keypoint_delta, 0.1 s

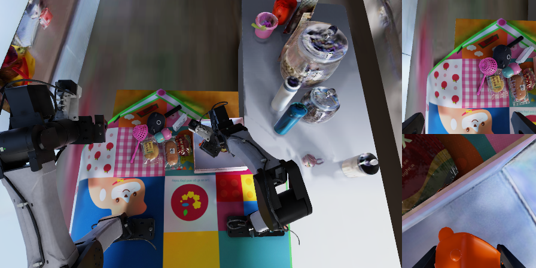R 38 867 267, -31 93 18, 50 0 86, 60. L -298 580 226, 1 87 50, 100 -2 2, 92. Camera 889, 1 94 33, 100 -1 0

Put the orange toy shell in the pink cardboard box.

R500500500493500489507500511 L500500500460501499540499501
